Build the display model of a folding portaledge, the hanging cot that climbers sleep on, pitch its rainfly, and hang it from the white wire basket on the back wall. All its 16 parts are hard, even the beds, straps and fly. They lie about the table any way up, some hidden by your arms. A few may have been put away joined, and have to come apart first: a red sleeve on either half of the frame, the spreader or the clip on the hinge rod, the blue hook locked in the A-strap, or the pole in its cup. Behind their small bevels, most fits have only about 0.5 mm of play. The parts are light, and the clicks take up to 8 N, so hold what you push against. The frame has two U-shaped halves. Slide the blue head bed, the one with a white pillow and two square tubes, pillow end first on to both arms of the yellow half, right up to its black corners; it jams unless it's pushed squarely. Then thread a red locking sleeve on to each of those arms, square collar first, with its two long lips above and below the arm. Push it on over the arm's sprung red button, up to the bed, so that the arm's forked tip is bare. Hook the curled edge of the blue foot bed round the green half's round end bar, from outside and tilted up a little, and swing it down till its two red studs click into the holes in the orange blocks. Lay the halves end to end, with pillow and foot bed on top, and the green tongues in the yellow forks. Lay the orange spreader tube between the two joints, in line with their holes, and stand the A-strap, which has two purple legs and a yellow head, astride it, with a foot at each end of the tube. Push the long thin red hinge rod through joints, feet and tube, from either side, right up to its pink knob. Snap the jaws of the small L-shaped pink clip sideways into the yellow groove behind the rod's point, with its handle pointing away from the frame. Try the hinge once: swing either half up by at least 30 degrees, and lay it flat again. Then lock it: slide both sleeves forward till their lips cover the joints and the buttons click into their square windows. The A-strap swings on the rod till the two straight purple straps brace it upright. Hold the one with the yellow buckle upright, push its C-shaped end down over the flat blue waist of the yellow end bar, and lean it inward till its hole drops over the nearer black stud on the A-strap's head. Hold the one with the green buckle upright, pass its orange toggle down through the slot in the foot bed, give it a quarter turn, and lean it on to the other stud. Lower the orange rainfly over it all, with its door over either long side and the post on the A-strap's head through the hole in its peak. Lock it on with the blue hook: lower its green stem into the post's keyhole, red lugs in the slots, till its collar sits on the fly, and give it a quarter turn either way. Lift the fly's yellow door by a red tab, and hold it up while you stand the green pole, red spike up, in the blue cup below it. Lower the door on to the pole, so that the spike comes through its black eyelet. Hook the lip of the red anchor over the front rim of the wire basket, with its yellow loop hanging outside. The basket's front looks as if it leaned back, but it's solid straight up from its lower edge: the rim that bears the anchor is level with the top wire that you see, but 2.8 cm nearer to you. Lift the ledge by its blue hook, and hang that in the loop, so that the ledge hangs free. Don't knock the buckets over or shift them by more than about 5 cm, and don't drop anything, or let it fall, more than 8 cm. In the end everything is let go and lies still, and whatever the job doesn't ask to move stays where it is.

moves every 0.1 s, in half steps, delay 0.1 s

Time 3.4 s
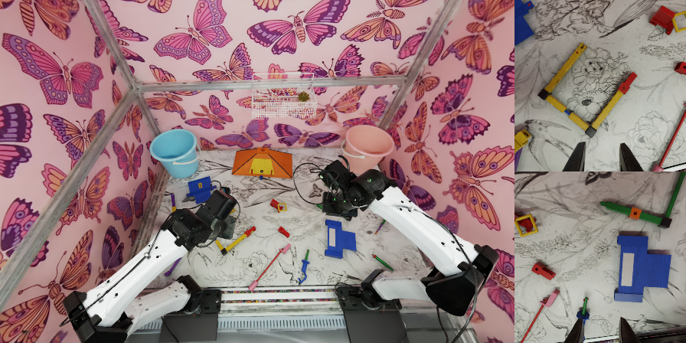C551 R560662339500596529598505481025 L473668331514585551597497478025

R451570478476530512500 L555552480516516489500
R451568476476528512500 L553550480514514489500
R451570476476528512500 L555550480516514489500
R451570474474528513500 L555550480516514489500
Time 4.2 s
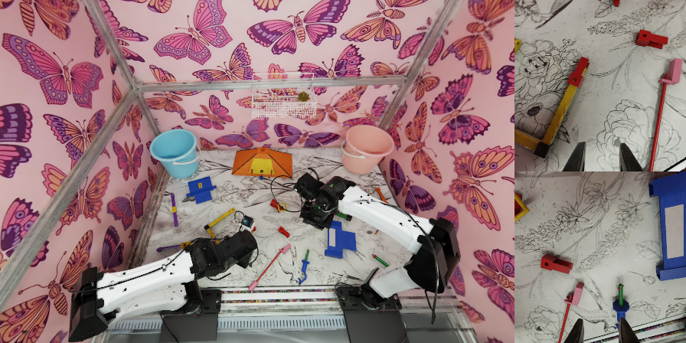C551 R545681335496599510589508456025 L489687319531579554589497454025

R452568470473526511500 L559550479514516487500
R454568470473526511500 L559548479514516485500
R456566469473526511500 L557548478514514485500
R469550473477520508500 L543530488512508486500
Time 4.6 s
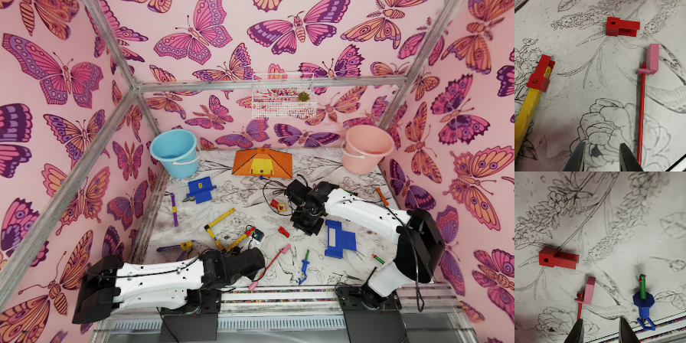C551 R538690333492600501583507445025 L497696313538576553582498444025

R473542476479518508500 L539518493511506484500
R479538475481514505500 L533514494510506486500
R483538473480514504500 L529522491508508490500
R487538472482510501500 L523522492507506493500
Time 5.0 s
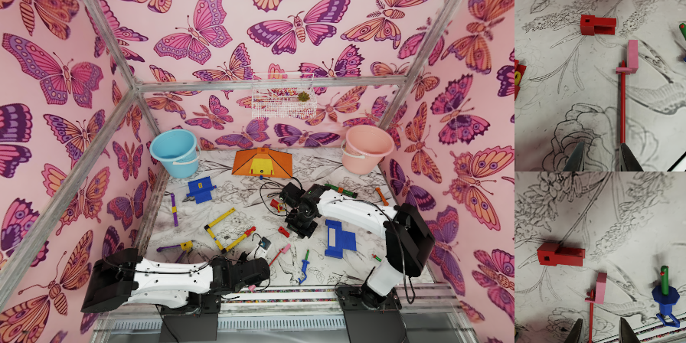C551 R533695332487599496578507438025 L503701310544572554579497439025

R491534473482510501500 L517518495507506493500
R494530477484508501500 L515514495507504493500
R496530476484508501500 L511514496505504495500
R498530476486506500500 L509514496506506497500
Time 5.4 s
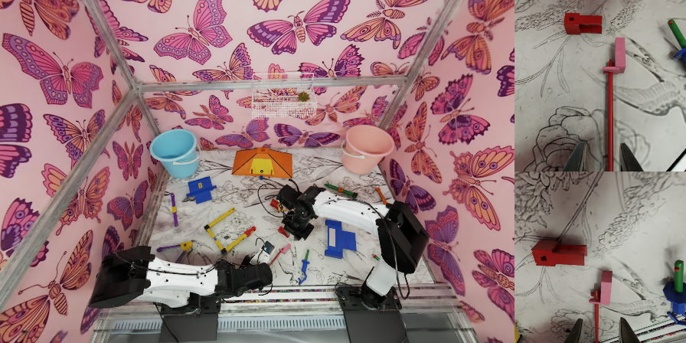C551 R530698331485599493575506434025 L506703308547570553577497436025

R497530474486506499500 L508516497506506497500
R500528476486504499500 L503516495506506499500
R502524477486504499500 L502512498506504499500
R506520479487502498500 L498506500
